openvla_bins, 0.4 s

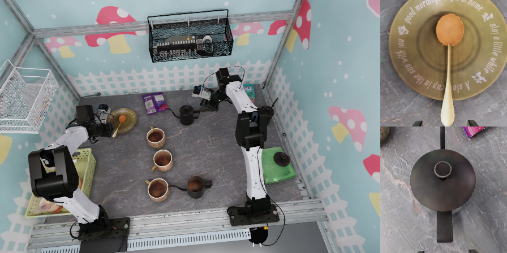R 60 -98 1034, -62 36 70, 13 -83 54, 36. L -399 10 1007, 9 -3 100, 99 13 -9, 35. Camera 933, -2 -55 -84

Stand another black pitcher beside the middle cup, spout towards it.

116 136 142 128 127 127 98 128 128 128 128 128 128 98
